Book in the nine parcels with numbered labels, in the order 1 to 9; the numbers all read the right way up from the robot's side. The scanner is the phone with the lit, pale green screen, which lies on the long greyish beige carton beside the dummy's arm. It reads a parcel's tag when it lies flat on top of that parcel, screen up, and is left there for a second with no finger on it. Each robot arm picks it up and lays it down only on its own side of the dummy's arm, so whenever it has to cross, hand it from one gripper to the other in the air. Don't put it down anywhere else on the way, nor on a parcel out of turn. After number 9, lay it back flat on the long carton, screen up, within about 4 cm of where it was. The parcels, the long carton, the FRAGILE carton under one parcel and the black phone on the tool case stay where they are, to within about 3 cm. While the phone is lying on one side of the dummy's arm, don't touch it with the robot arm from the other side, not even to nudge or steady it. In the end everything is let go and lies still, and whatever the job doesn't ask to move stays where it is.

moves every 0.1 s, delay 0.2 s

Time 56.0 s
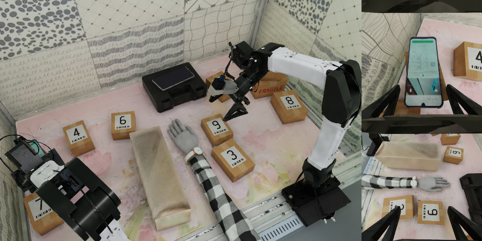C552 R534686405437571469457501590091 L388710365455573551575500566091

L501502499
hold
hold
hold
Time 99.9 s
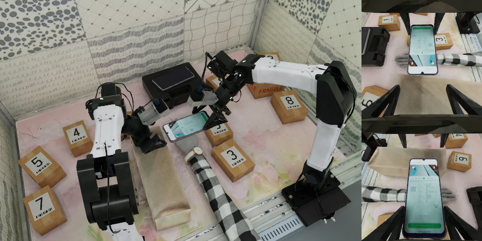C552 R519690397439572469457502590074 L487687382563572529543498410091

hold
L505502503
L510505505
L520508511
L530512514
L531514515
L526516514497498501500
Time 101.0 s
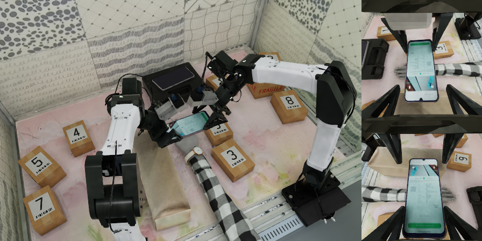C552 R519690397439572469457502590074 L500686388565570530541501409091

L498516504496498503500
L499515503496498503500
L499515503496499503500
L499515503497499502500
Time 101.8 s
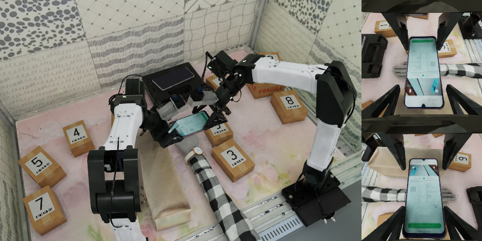C552 R519690397438572469457502590074 L500690389563572529543498410091

hold
hold
hold
L500501499500500500460
L500501499500500500460
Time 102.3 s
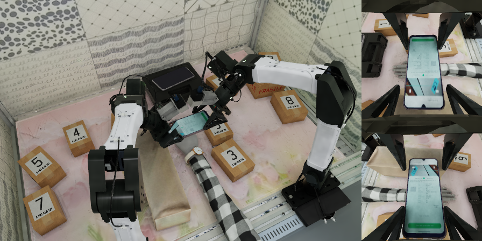C552 R519690397439573469457502590074 L500690389563573529543498410091

L500501499500500500460
L500500499500500500460
L500500499500500500460
R500500499500500500519
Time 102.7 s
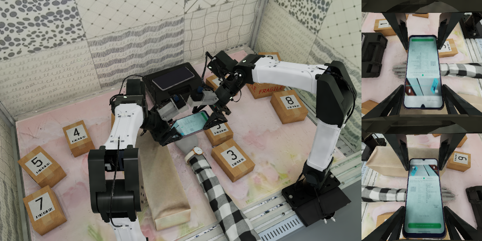C552 R519690398438573470457501590074 L500690389563573529543498410074

R500500499500500500519
R500500499500500500517
R501500498 L501496501
R502500498 L502493502
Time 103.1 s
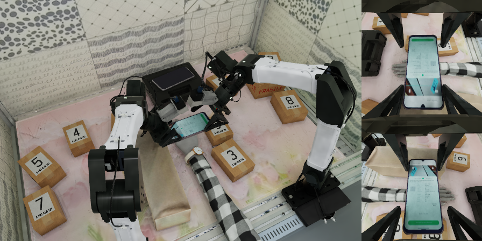C552 R518690398438572470457501590091 L500692388561574528544498410074

R502500498 L502493502
R507498501 L502493502
R512496503 L502494502
R526489510 L501492498502497498490
R539482516 L500491494502493498490
R548475519 L498488483502483498490
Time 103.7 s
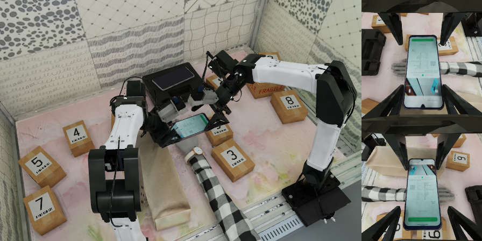C552 R521690399438573470458502591091 L499692389561574528544497410074

R551470519502498502500 L495483473503474499490
R544471513502496502500 L490480465504462501490
R539475508501495502500 L486479466506454502490
R527482501500495501500 L481487467505447502490
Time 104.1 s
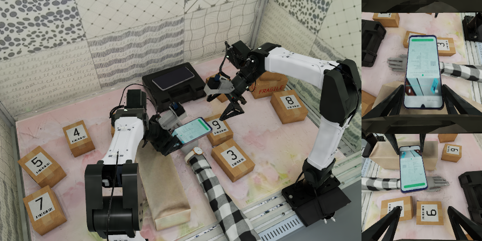C552 R536685409437573473462502592091 L500691378556574537560494420074

R520486497500495501500 L477494470505443502490
R511490494500496500500 L472500472505440502490
R506491495500497500500 L468502472505437502490
R503492496 L465503476506438502490
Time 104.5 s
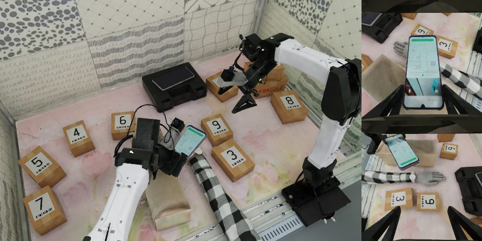C552 R543682410438573471459502591091 L500690361534576556587497451074

R502492498 L463505477506440502490
R502493498 L461509482507446503490
R502493498 L461511485507452504490
R501494499 L464507492509461505490
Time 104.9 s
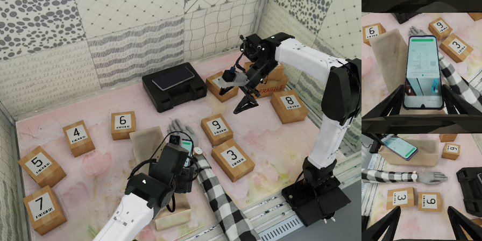C552 R543682410438573470458502591091 L499693350507578563600498492074

R501495499 L468502497510469505490
R501496499 L473498503510478506490
R501498499 L476495506509484506490
R500498500 L479494507509488507490
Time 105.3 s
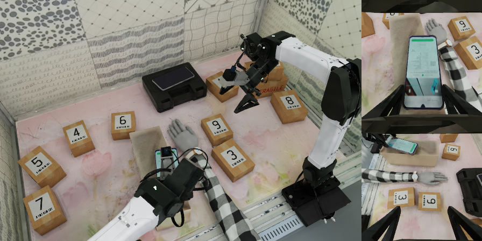C552 R543681410438573470457502590091 L495697345491578562599498517074

L481493507508491507490
L482494507508492508490
L482494507508492508490
L484493507507493508490
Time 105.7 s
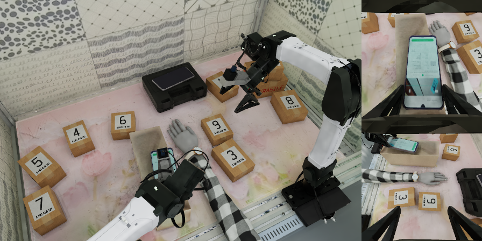C552 R543680409438572470457501590091 L494697345489577563598497521074

L486492507507494507490
L489492506506496505490
L492494505505497504490
L495496503504498503490
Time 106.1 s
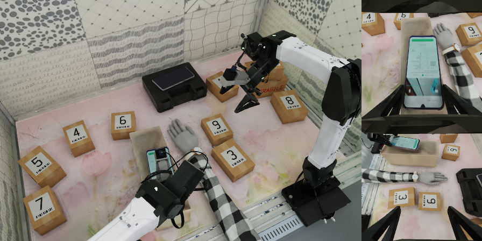C552 R543680410438572470457501590091 L491696346483574565597501525074

L498497502503499502490
L499498501
hold
hold
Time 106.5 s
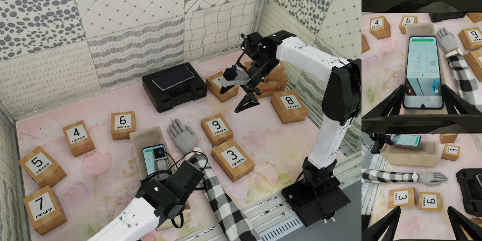C552 R543680410438572470457501590091 L489695347479571567596503527074

hold
hold
hold
L500506500
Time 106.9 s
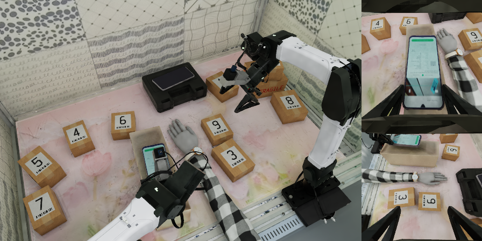C552 R543680410438572470457501590091 L489695347479571567596503527074

L500513500
L500518500
L501519500
L502513502
L503508503
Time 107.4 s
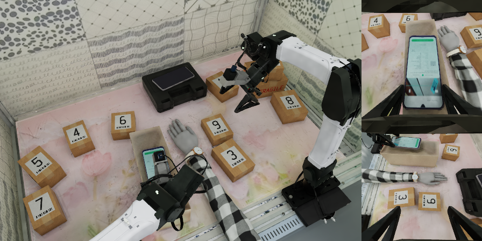C552 R543680410438572470457501590091 L489701346479572566596504527074

L503503503
L502501503
L501501502
hold
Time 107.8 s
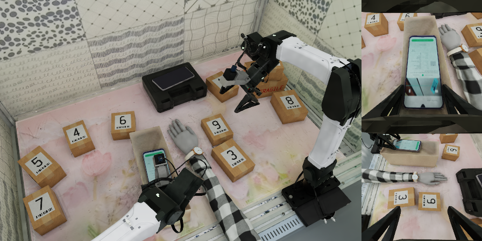C552 R543680410438572470457501590091 L489702347480571567596502527074

L501502500498500500518
L501502500498501500518
L501502500498501500517
L500503498
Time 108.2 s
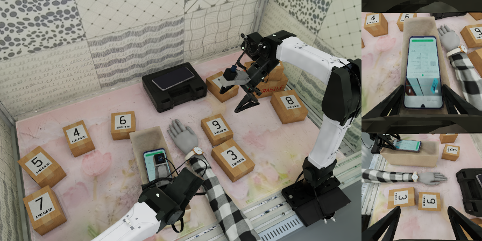C552 R543680410438572470457501590091 L490702347480570568596501527090

L499503497497501501500
L500503497497501501500
L500503497497501501500
L500503497
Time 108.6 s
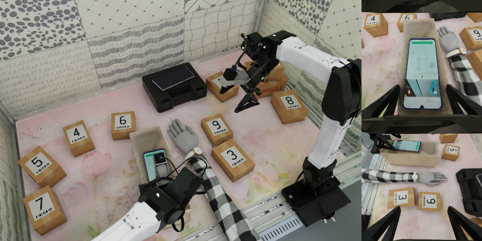C552 R543680410438572470457501590091 L490702348480570568596501527091

L501501498
hold
hold
hold
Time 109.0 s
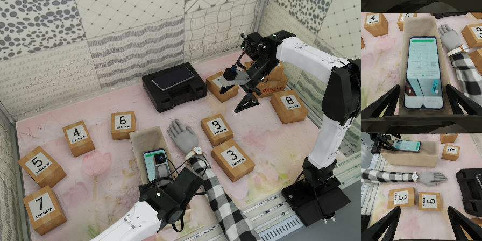C552 R543680410438572470457501590091 L489703347479571567596503527091

hold
L501491500
L501483499
L502464492
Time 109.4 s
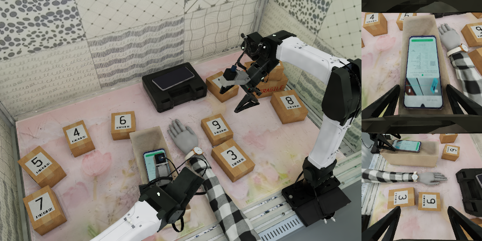C552 R543680410438572470457501590091 L490702347480572567596503527091

L503451485
L502450476
L497457471500497502500
L489476473498495504500
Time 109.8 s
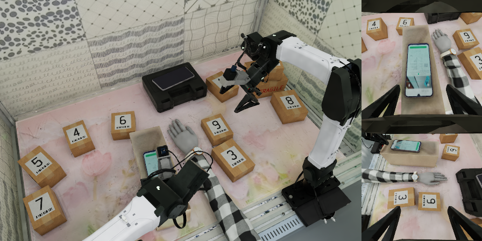C552 R543680410438572470457501590091 L495687345486571569597498522091

L485488478498493506500
L484496487500493505500
L486499494501494505500
L490499498502495504500
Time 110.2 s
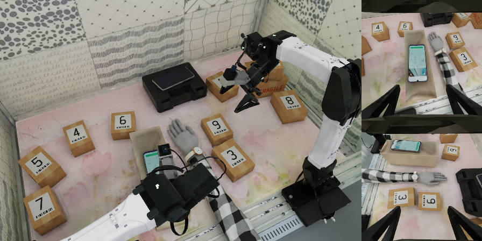C552 R543680410438572470457501590091 L495680338486573567597499523091

L492498500503496503500
L494498501503497502500
L494497502503497502500
L495498502503498501500
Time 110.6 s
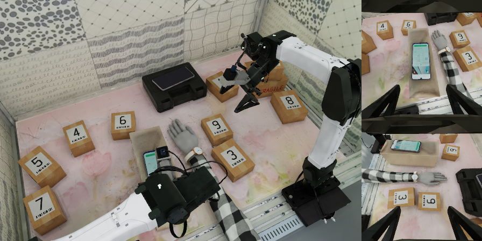C552 R543680410438572470457501590091 L493680337483573566597501525091

L497498501
L498499500
hold
hold
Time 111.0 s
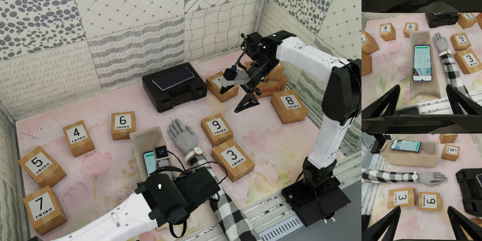C552 R543680410438572470457501590091 L492679338480571568596501527091

hold
hold
hold
hold
L500502500
L500502500
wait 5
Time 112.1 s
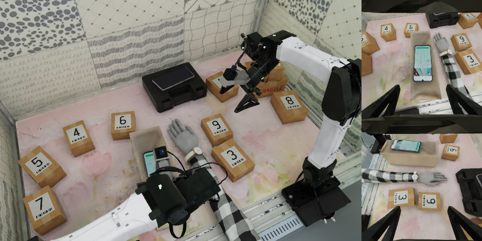C552 R543680410438572470457501590091 L492679338480571568596501527091

done
